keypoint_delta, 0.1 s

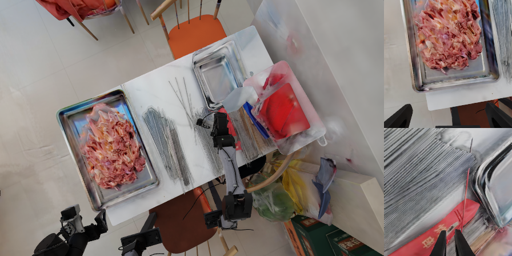R 143 974 84, 7 90 42, 23 -43 87, 12. L -381 717 -294, -11 90 43, 96 -1 26, 92. Camera 1031, 0 100 5, 100 0 0

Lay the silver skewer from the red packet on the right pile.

R538508495485494516488486521 L500500500
